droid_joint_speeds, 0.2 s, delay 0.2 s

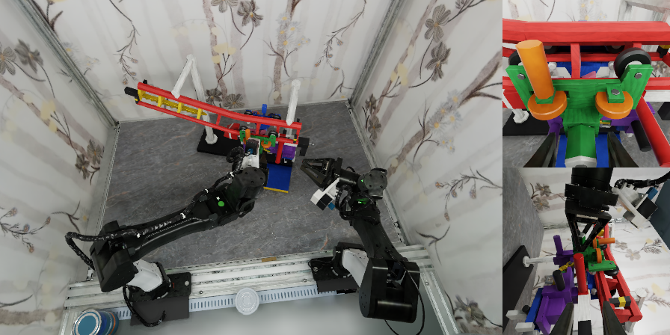R joints -12 55 22 54 -75 -66, 249 -192 294, 44 89 8, 2 -10 99, 25. L joints -65 89 69 -1 -44 -15, 301 -47 296, 92 -31 -25, -33 -94 -2, 46. Camera -129 -4 961, 50 -3 -86, -10 -99 -2

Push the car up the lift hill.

[0.00, 0.00, 0.00, 0.00, 0.00, 0.00, 0.74, 0.05, -0.07, -0.06, 0.01, 0.05, 0.01, 0.53]
